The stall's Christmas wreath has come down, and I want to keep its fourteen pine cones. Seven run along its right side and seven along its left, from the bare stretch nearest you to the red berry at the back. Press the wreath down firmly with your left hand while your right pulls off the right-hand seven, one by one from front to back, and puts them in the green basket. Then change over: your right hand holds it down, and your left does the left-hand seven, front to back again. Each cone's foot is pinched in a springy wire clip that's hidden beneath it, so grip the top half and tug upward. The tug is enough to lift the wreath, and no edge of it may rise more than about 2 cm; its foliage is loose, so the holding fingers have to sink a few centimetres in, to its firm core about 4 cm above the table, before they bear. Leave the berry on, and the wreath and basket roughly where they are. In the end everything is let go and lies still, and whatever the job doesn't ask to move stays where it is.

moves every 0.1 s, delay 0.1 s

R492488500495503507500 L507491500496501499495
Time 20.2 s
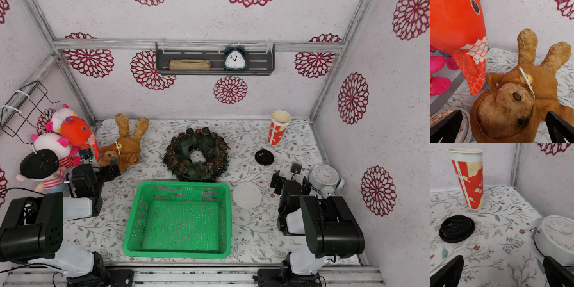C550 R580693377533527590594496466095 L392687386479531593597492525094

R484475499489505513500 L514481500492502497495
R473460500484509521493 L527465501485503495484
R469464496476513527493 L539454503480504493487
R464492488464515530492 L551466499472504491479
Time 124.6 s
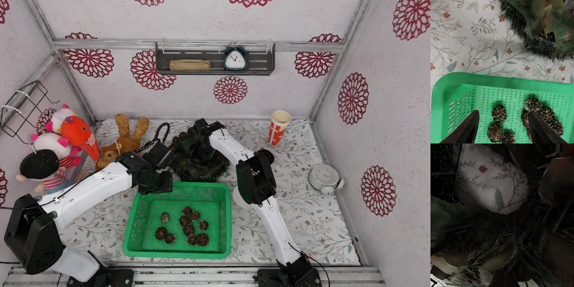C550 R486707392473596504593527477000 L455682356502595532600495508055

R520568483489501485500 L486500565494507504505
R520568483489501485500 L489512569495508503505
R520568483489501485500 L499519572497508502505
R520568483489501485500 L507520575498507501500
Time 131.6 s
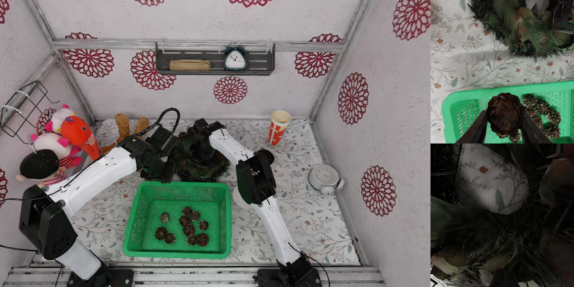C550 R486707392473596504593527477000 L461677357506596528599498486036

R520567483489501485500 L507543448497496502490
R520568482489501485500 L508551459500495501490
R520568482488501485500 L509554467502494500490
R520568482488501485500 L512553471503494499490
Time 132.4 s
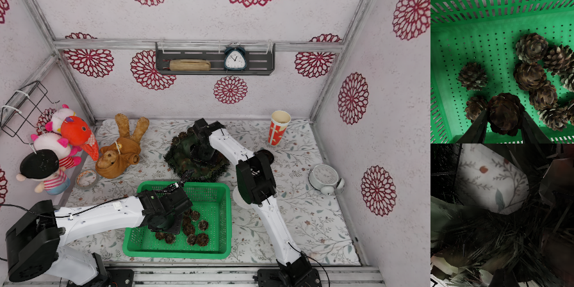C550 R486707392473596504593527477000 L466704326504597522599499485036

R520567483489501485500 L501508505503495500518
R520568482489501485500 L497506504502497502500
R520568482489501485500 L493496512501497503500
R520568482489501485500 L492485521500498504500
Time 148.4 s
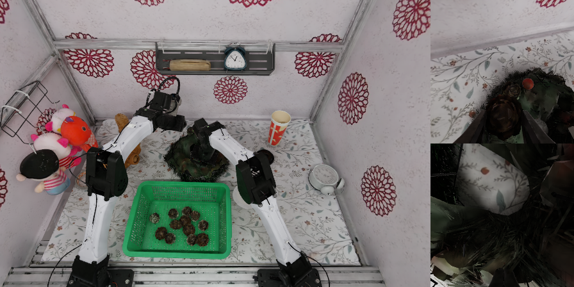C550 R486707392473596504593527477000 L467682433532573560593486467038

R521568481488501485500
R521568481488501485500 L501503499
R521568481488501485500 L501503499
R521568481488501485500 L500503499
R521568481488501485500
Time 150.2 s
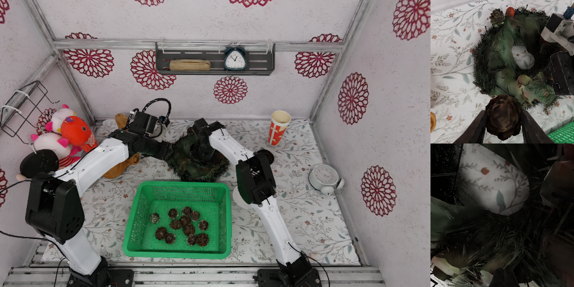C550 R486707392473596504593527477000 L458676387529582549590494457038

R521568481488501485500 L513507413490504513490
R521568481488501485500 L516508415489502513490
R521568481488501485500 L515523421489500513490
R521568480488501485500 L510537428489498513490
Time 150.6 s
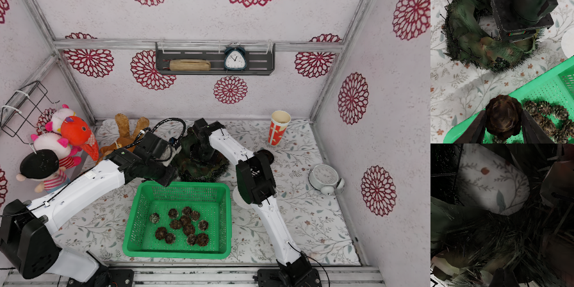C550 R486707392473596504593527477000 L467674359527587541584500445038

R521568480488501485500 L502557445491495511490
R521568481488501485500 L498566462494492508490
R520567481488501485500 L497562479498491505490
R520567481488501485500 L502552491502492501490
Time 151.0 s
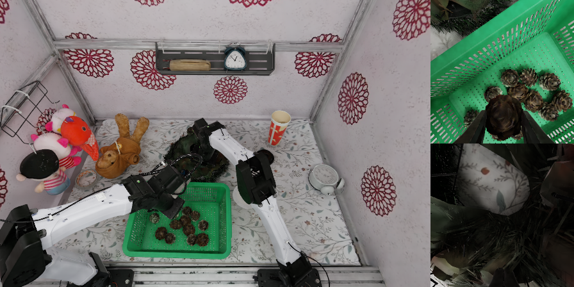C550 R486707392473596504593527477000 L469692338519593531582503442038

R521568481488501485500 L505530502503493499518
R521568481488501485500 L505517506503495500518
R521568480488501485500 L503505508502495501516
R521568480488501485500 L500503505501496502500
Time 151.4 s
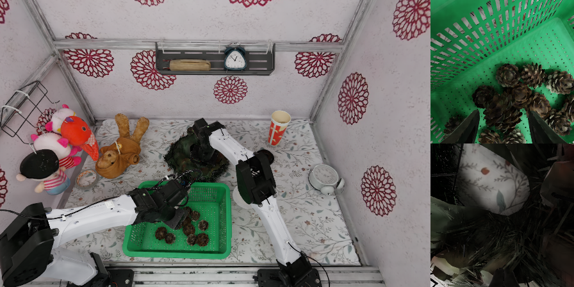C550 R486707392473596504593528477000 L470700336520592534584502445055

R521568481488501485500 L496490510502496501500
R520567481488501485500 L496476517504496500500
R521567481488501485500 L495454533508497496500
R521568480488501485500 L492437546512497493500
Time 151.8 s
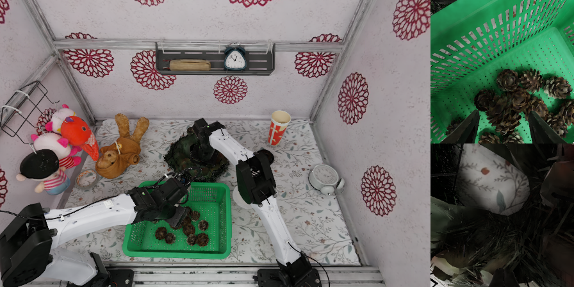C550 R486707392473596504593528477000 L471697339522590537585501447055

R521568480488501485500 L487445561511500493500
R521568481488501485500 L485462568508505494500
R520567481488501485500 L484489576504508496500
R521567481488501485500 L489506580502511496500
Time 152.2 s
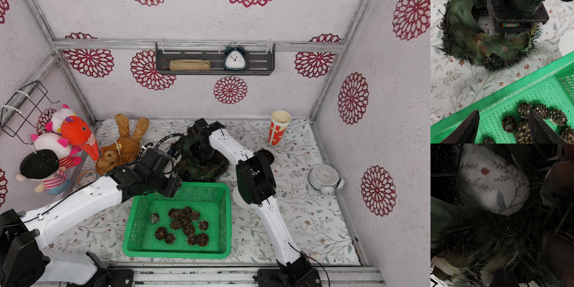C550 R486707392473596504593528477000 L466678360529581550587499451055

R521568480488501485500 L498513582502513495500
R521568480488501485500 L505510585504513493500
R521568481488501485500 L512505587507513492500
R520567481488501485500 L515503588507513491500
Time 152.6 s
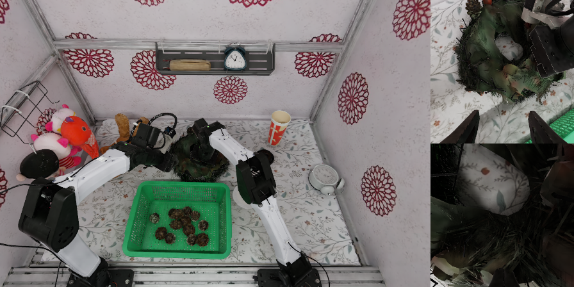C550 R486707392473596504593528477000 L462682387536579549584496446055

R521567481488501485500 L518505587507512491505
R521568480488501485500 L520509586505511491505
R521568480488501485500 L520514578504510492500
R521568481488501485500 L519520569502509493500
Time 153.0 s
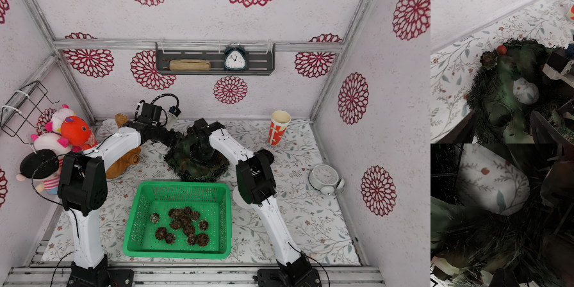C550 R486707392473596504593528477000 L467681417547570553578494438059

R520567481488501485500 L518533548498507495500
R521567481488501485500 L518544533495505498500
R521568480488501485500 L517551519493503500500
R521568481488501485500 L518553514492502500500
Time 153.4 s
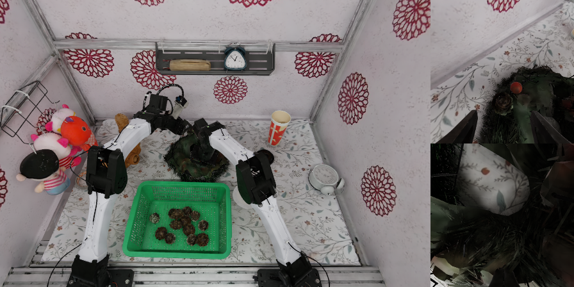C550 R486707392473596504593528477000 L472686436554564554574494433059

R521568480488501485500 L512542506493501500500
R521567481488501485500 L509531500494501500500
R521568481488501485500 L506522496494501500500
R521567481488501485500 L504518497495500500500
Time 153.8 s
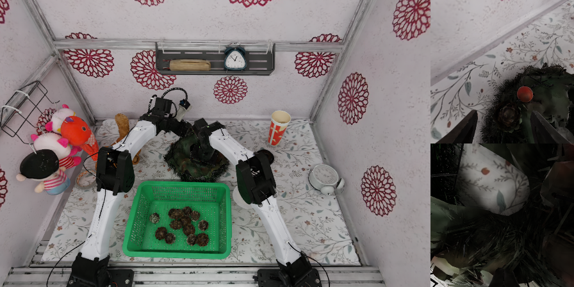C550 R486707392473596504593528477000 L474693440554566553574493433059

R521568480488501485500 L504518497495500500500
R521568480488501485500 L504518497495500500500
R521568480488501485500 L503518498495500500500
R520567481488501485500 L503516498495500500500
R521567481488501485500 L501511497497500500500
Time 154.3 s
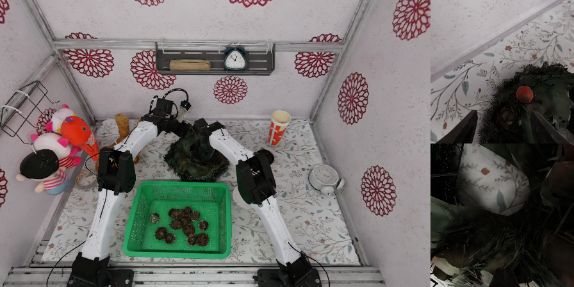C550 R486707392473596504593528477000 L475696439554567551574492433059

R521568481488501485500 L500503498
R521568480488501485500 L500498499
R521568480488501485500 L500498500
R521568480488501485500 L500497500
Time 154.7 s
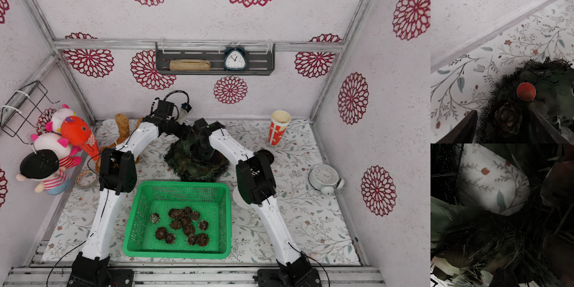C550 R486707392473596504593528477000 L475699439554568549574490433059

R520567481488501485500 L500495501
R520567481488501485500 L500495501
R521568481488501485500 L500495501
R521568480488501485500 L500494501
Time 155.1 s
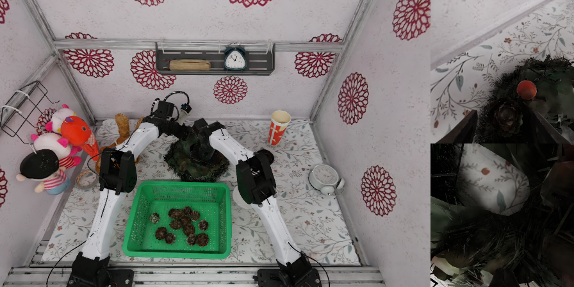C550 R486707392473596504593528477000 L475699438554569549574490433059

R521568480488501485500 L500493501
R521568481488501485500 L500492501
R520567481488501485500 L500492501
R521567481488501485500 L500492501
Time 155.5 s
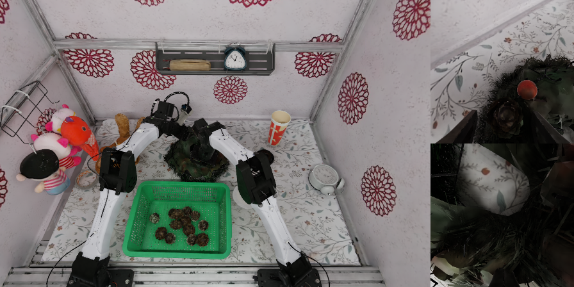C550 R486707392473596504593528477000 L475700438554569549574490433059

R521568480488501485500 L500492501
R521568480488501485500 L500492501
R521568480488501485500 L500493501
R520567481488501485500 L500495501
R521567481488501485500 L500497501
R521568480488501485500
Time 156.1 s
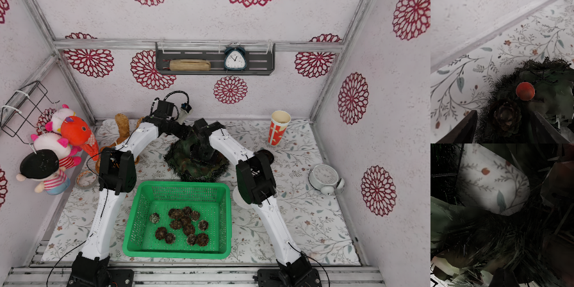C550 R486707393473596505593528477000 L475698439554568549573490433059

R521568480488501485500
R521568480488501485500
R521567481488501485500 L501500501500500500460
R521567481488501485500 L503500502500500500460
R521567481488501485500 L502502501499500500460
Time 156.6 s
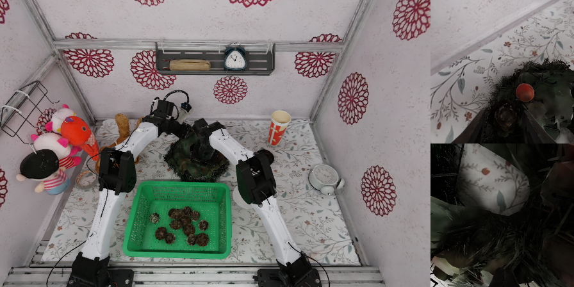C550 R486707393473596505593528477000 L476697439555567550573490433036

R521568480488501485500 L501505501499500500470
R521568480487501485500 L501503503500500500470
R521568480488501485500 L502501504501500499470
R521568480487501485500 L504488507505501497490
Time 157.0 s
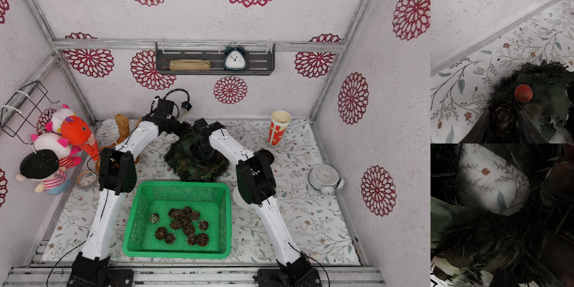C550 R486707393472596505593528477000 L476696439554568550573491433031

R521568480487501485500 L506478511509502496490
R521568480487501485500 L506462511511502495490
R521568480487501485500 L506447511514502494490
R521568480487501485500 L502445506513502494490
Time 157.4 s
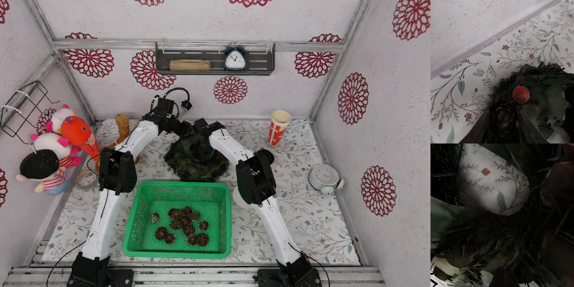C550 R486707393472596505593528477000 L477693439555566551573491432031

R521568480487501485500 L498455497509501496490
R521568480487501485500 L497473496505501497490
R521568480487501485500 L498493497
R521568480487501485500 L499509500
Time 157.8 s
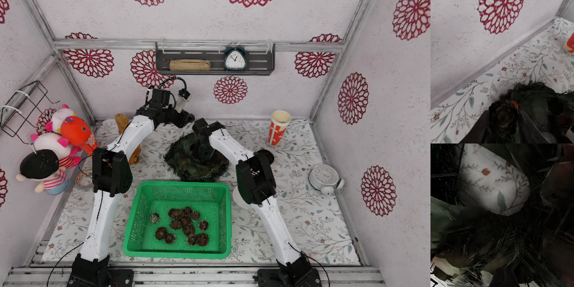C550 R486707393472596505593528477000 L477676440558557558572496431031

R521568480487501485500 L499517500
R521568480487501485500 L499516500
R521568480487501485500 L500513500
R521568480487501485500 L500512500
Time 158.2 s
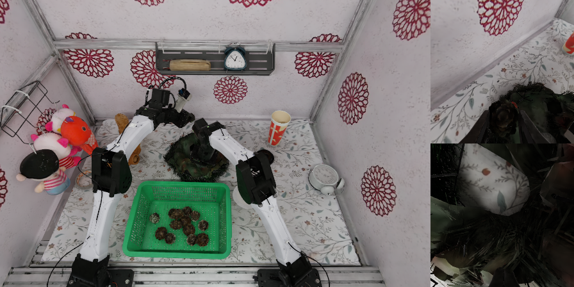C550 R486707393473596505593528477000 L477677439559557557572496430031

R521568480487501485500 L500509501
R522568480487501485500 L500506501
R521568480487501485500 L499506501
R521568480487501485500 L499507501
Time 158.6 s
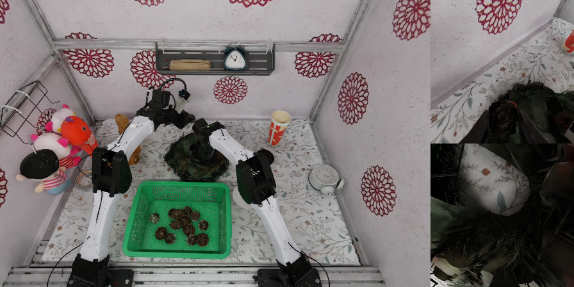C550 R486707393473596505593528477000 L478677439559557557571495430031

R521568480487501485500 L499506501
R521568480487501485500 L499505501
R522568480487501485500 L499504501
R522568480487501485500 L499504501
R521568480487501485500 L499504501
R521568480487501485500 L499504501
R521568479487501485500 L499504501
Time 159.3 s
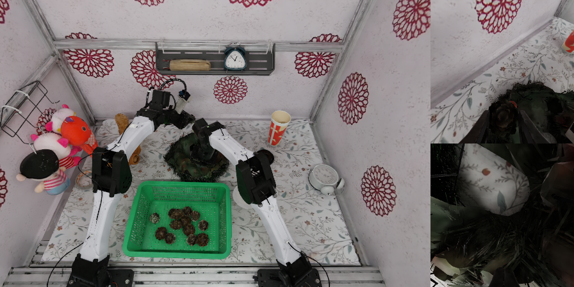C550 R486707393473596505593528477000 L478678439559557556571495430031

R522568480487501485500 L499502500
R522568480487501485500
R521568480487501485500 L499498500
R521568479487501485500 L499498500
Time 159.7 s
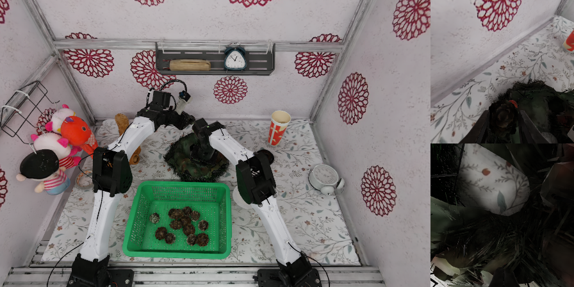C550 R486707393473596505593528477000 L478679439559558556571495430031

R522568480487501485500 L499498500
R522568480487501485500 L499498500
R521568480487501485500 L499498500
R521568480487501485500 L492498487499496500490
R521568480487501485500 L486498473497492501490
R521568479487501485500 L474494451496485501490
R522568480487501485500 L468472443501480501490
R522568480487501485500 L466456438505476500490
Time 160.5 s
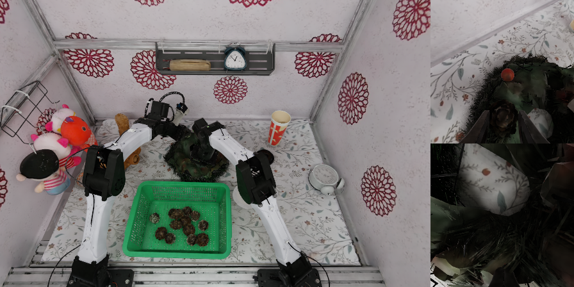C550 R486707393473596505593528477000 L471690426552568551577489437031

R522568480487501485500 L466453441507474500490
R521568479487501485500 L469463438505472501490
R521568480487501485500 L471478433501471502490
R522568480487501485500 L475487428498470502490
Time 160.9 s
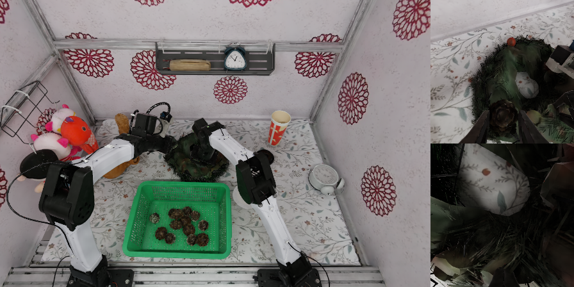C550 R486707393473596505593528477000 L460681403537569562589491456031

R522568480487501485500 L476490425497470502490
R521568479487501485500 L482492421495469502490
R521568479487501485500 L485496418494469503490
R522568480487501485500 L490503416492468504490
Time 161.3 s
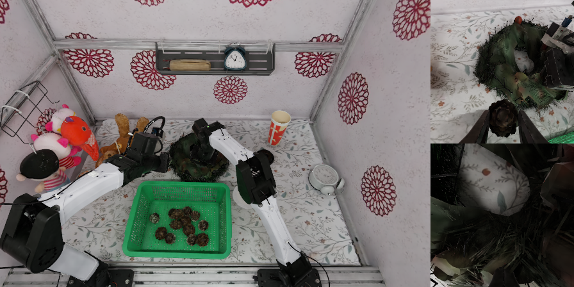C550 R486707393473596505593528477000 L458676378522572566597490478031

R522568479487501485500 L489511414491466505490
R521568479487501485500 L485532428492469506490
R522568479487501485500 L478549441494472507490
R518556483489501487500 L473564465497478507490
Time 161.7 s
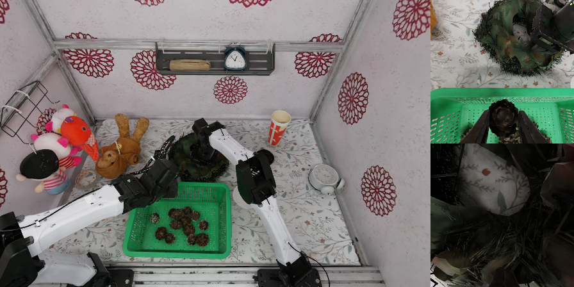C550 R486707393473596505593528477000 L464680353508578563600491498031

R514543487491501490500 L476566483501483505490
R509530491493501493500 L484559497504489503490
R505517495495501495500 L493548503506493500490
R503503497497501497500 L499523507508496498525
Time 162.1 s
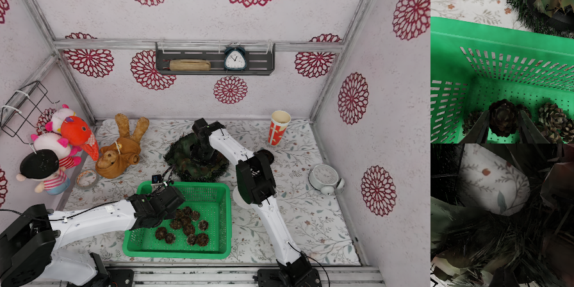C550 R486707393473596504593528477000 L457702345493582557599499513031

R501489499499501499500 L501507507508497498525
R502468499502501502500 L500495506507498499522
R503448499506501504500 L496493503506498501500
R510435496508501505514 L490479501504498503500
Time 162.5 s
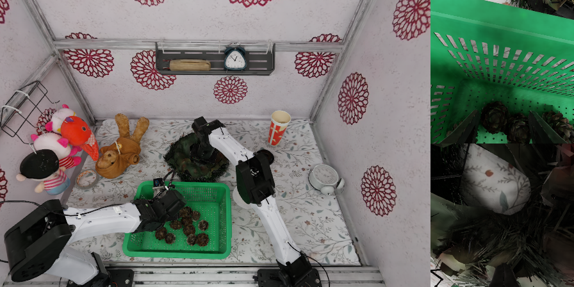C550 R486705393473596504593528477000 L459706346496580560599494514055

R516420494511500507508 L487465500504498503500
R534427491510500506528 L481440501504498503500
R550446490507500503520 L475423502503498503500
R561467490505500501536 L461429501498504507510
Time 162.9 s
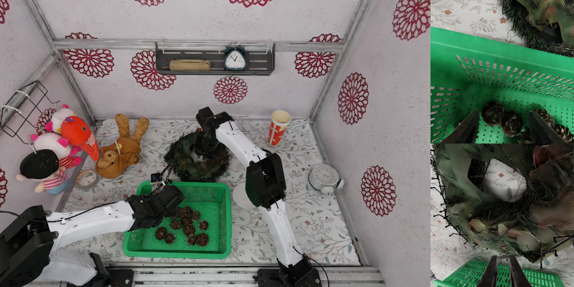C550 R491687391469594512592533479023 L459695348499578562598490515055

R560478490504499501524 L451445497492511511510
R557480489505498501536 L441469493484523515522
R553475489506496502524 L441482491478533516518
R548472490507496502531 L447489490477537514522
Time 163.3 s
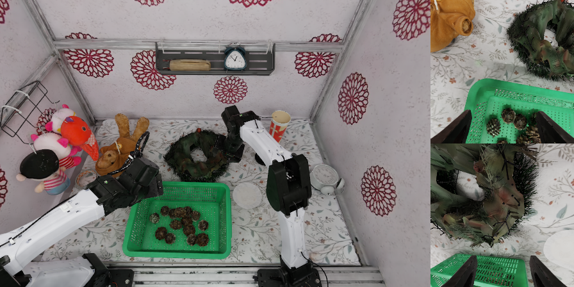C550 R512683388471595513592531476069 L444674353500580560599492511077

R545473491507496502519 L458491487478540511514
R527479492506496502510 L480499484483533508507
R512485493504496502500 L496505482488525505500
R500488495503496502500 L505507482492517503500
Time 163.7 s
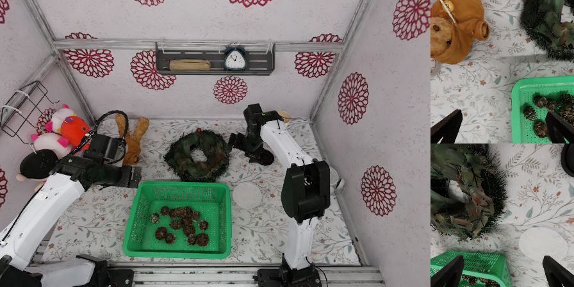C550 R527679386471594517592532477094 L429669355506589545599500488094

R497490495502496503500 L504504486495510502500
R497490495502497503500 L502502490497506502500
R497490495502498502500 L501501492498504502500
R498490496502498502500 L500500494
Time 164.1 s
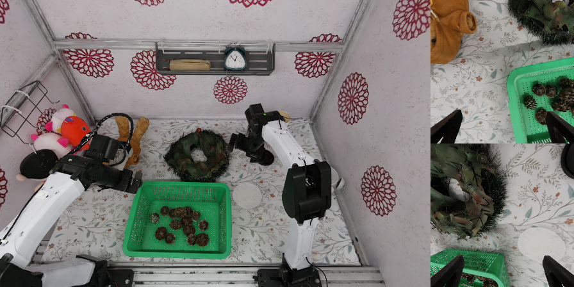C550 R527678386470594517592533479094 L430671352509591539597500477094

R499491498 L500499496
R499495498 L500498498
L500498499
L500498500
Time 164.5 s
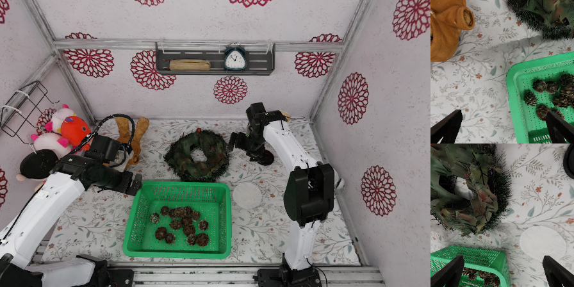C550 R526676385468593519592535481094 L430671350509592538597500475094

L500498501
L499498501
hold
hold
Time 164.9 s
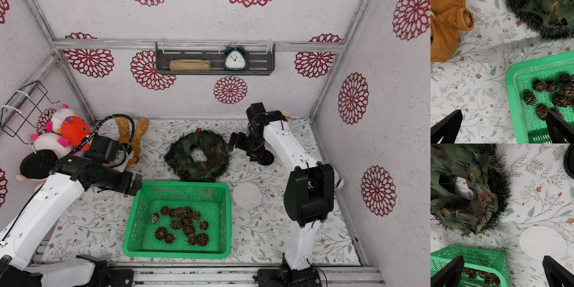C550 R526676385468593519592535481094 L430671350509592538597500475094

hold
hold
hold
hold
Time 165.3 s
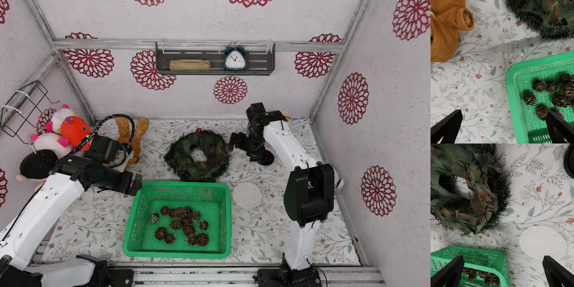C550 R526676385468593519592535481094 L430671350509592538597500475094

hold
hold
hold
hold
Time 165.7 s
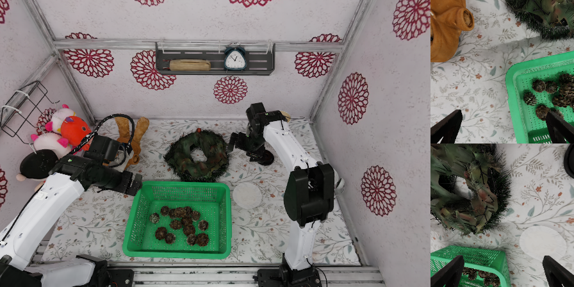C550 R526676385468593519592535481094 L430671350509592538597500475094

hold
hold
hold
hold
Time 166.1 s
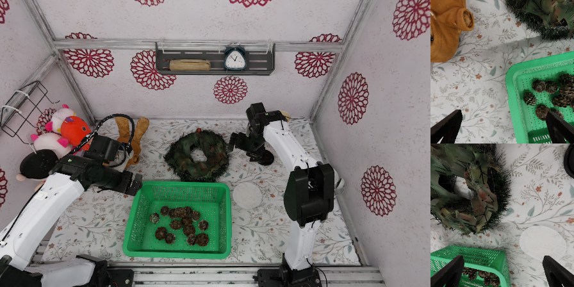C550 R526676385468593519592535481094 L430671350510592538597500475094

done
